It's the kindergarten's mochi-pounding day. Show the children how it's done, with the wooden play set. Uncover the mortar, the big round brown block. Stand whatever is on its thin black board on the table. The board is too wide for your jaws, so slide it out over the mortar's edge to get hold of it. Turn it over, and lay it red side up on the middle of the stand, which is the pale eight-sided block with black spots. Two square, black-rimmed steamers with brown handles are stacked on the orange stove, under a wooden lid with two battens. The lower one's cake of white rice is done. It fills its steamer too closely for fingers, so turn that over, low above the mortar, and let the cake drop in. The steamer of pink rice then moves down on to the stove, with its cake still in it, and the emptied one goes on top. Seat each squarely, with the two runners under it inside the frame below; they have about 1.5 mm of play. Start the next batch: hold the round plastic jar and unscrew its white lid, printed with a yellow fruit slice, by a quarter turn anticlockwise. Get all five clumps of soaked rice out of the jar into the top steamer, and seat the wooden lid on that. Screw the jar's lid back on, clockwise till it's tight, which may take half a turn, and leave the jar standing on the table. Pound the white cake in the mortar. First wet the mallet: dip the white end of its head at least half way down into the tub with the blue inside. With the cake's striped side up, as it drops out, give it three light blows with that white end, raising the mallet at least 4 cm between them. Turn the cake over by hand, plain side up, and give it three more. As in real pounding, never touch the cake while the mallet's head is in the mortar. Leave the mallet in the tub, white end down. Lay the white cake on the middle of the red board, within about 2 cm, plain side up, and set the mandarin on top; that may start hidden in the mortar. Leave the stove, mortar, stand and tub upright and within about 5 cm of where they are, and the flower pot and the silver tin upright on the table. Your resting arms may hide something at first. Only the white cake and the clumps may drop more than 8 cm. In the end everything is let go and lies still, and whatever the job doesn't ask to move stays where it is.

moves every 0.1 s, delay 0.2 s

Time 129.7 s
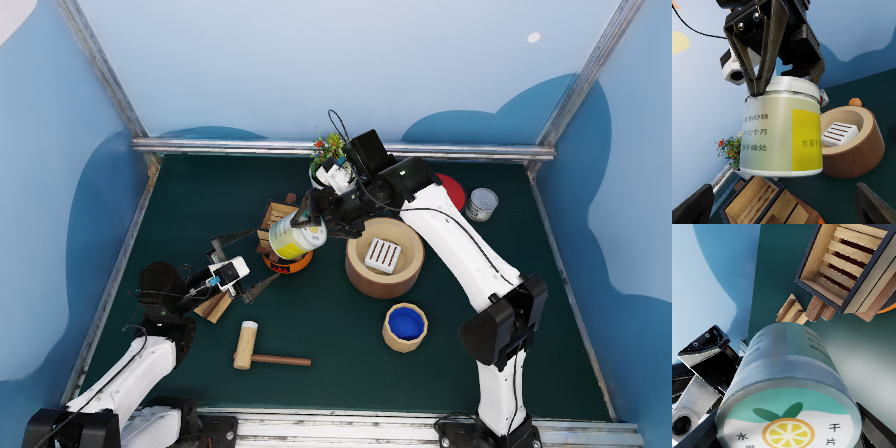C556 R490660353424565500564574521082 L470667343584497554547552429093

L501502502
L501503501
L501503501
L501503500
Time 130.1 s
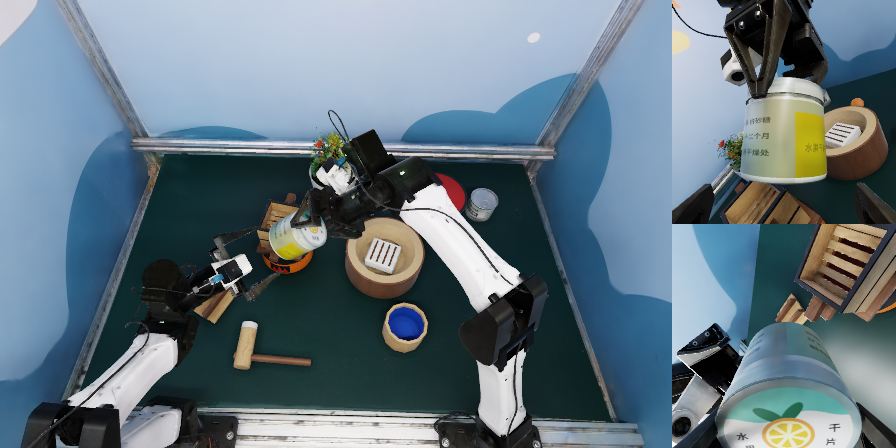C556 R490660353424565500564574521082 L471666344584497554547552429093

L501503500
L501502499
L501502499
L501502499
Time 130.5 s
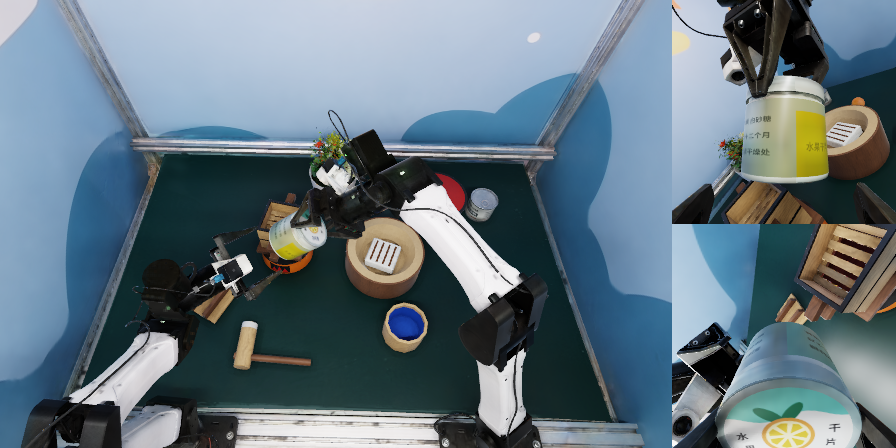C556 R490660353424565500564574521082 L471667344584497554547553430093

L501502499
L501502499
L501502499
hold
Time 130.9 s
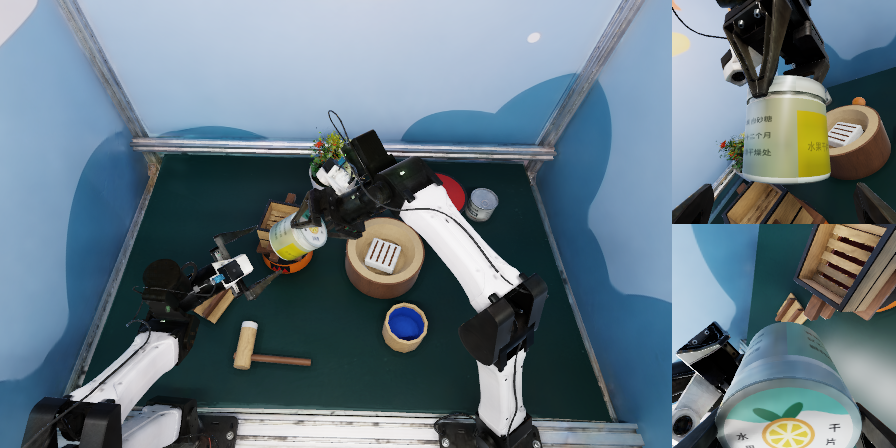C556 R490660353424566500564574521082 L471667344584497554547554430093

hold
L504501502
L508501505
L513501509
L515497515
L516493519502497500500
L515492519503496500500
